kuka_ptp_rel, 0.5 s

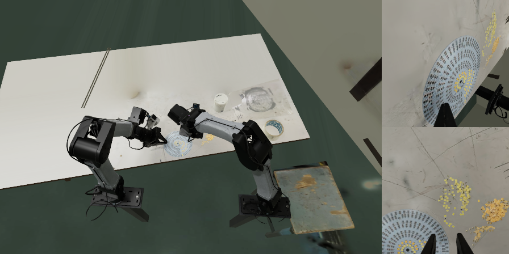R joints 53 120 91 -50 19 59, 305 8 61, 36 -5 -93, -14 -99 1, 25. L joints -12 98 38 -13 44 -24, 262 138 23, 8 -72 -69, 6 -69 72, 0. Camera -182 4 1000, 48 1 -88, 6 -100 2

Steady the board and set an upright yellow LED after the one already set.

R: PTP_REL {A1 -1.32, A2 -0.02, A3 -4.03, A4 4.28, A5 -0.28, A6 -1.33}
R: GRIP(25.0)
L: PTP_REL {A1 0.10, A2 0.55, A3 -0.54, A4 1.17, A5 -0.13, A6 -0.11}
L: GRIP(0.2)
